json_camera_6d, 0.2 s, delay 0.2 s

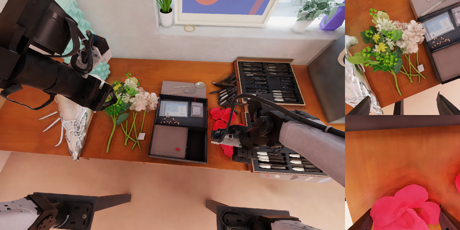R 218 118 552, -17 40 90, 15 -89 43, 77. L -188 -55 399, 21 10 97, 88 42 -23, 78. Camera 572, -3 -43 -90
{"right": {"position": [0.218, 0.118, 0.552], "rotation": [-0.973, -0.213, -0.092, 0.155, -0.891, 0.427], "gripper": 0.077}, "left": {"position": [-0.188, -0.055, 0.399], "rotation": [0.433, -0.901, 0.005, 0.877, 0.420, -0.233], "gripper": 0.078}}

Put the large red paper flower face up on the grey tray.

{"right": {"position": [0.215, 0.118, 0.552], "rotation": [-0.972, -0.219, -0.084, 0.163, -0.889, 0.428], "gripper": 0.077}, "left": {"position": [-0.188, -0.055, 0.399], "rotation": [0.433, -0.901, 0.005, 0.877, 0.420, -0.233], "gripper": 0.078}}
